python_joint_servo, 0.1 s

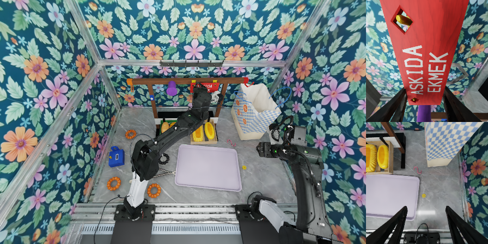R joints -13 55 69 -69 -8 -10, 232 -334 256, 56 0 -83, 0 -100 0, 75. L joints -44 116 113 4 -47 88, 498 -9 401, 100 5 1, 1 -1 -100, 60. Camera -127 72 901, 63 -1 -78, 0 -100 1
right.servo_j([-0.230, 0.966, 1.206, -1.204, -0.146, -0.171])
right.gripper.move(0.075)
left.servo_j([-0.774, 2.023, 1.977, 0.072, -0.819, 1.537])
left.gripper.move(0.060)

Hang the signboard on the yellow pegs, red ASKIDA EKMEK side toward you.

left.servo_j([-0.775, 2.023, 1.972, 0.095, -0.823, 1.548])
left.gripper.move(0.055)
